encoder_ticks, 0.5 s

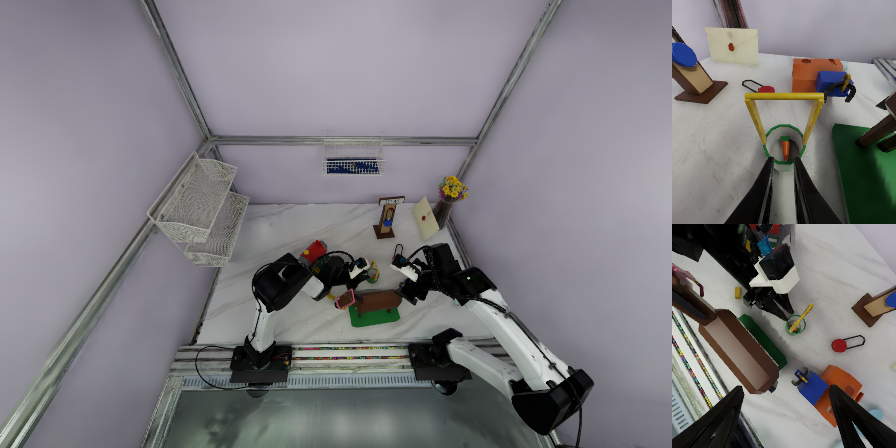R joints 22 52 52 -58 -14 -32, 197 -180 191, 38 41 -83, 83 -55 11, 85. L joints -43 117 43 49 26 12, 289 -74 54, 28 -88 -37, -95 -30 -1, 21. Camera -125 63 892, 63 -2 -77, -1 -100 1
2298,2640,2636,1392,1887,1678,85,1558,3377,2542,2605,2347,2187,21

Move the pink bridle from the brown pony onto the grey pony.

2298,2640,2636,1392,1887,1678,85,1665,3102,2538,2245,2449,2339,24
